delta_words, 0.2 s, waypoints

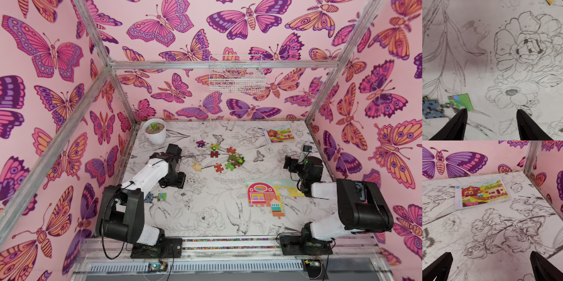R 437 785 524, 12 42 90, 99 3 -14, 92. L -169 803 388, -1 99 12, 99 3 -15, 59. Camera 879, 0 77 63, 100 0 0

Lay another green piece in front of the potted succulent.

R right 0 tipaway 0 L right 35 up 5 away 24 tipaway 2 ccw 2 tipright 1 open 1
